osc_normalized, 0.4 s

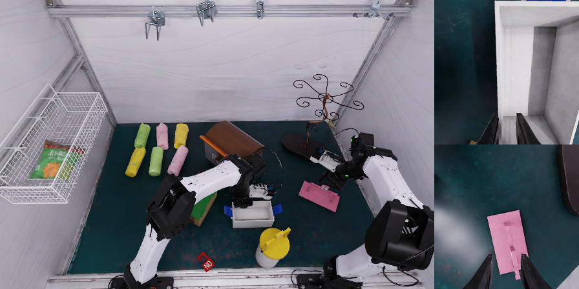R 325 -344 140, 32 24 -92, 72 -69 7, 32. L 267 -45 64, -2 -17 -98, -100 0 2, 20. Camera -133 63 875, 65 -1 -76, -2 -100 0

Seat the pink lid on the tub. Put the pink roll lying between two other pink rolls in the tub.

[-0.020, -0.191, -0.092, 0.097, -0.041, 0.203, 0.28, 0.100, 0.110, 0.286, -0.058, -0.107, 0.204, 0.33]
